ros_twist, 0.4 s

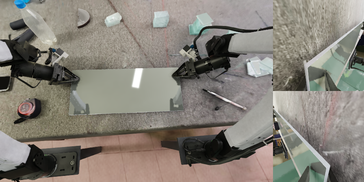R 317 -220 24, 1 78 -62, 11 -62 -78, 24. L 326 230 24, 2 -77 -63, -12 -63 77, 24. Camera 57 -6 541, 36 -5 -93, -8 -100 3

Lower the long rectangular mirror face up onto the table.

right_twist: {linear: {x: 0.002, y: -0.024, z: 0.002}, angular: {x: -0.05, y: -0.01, z: 0.00}}
right_gripper: {position: 0.039}
left_twist: {linear: {x: -0.001, y: 0.025, z: -0.003}, angular: {x: 0.07, y: 0.00, z: 0.02}}
left_gripper: {position: 0.039}
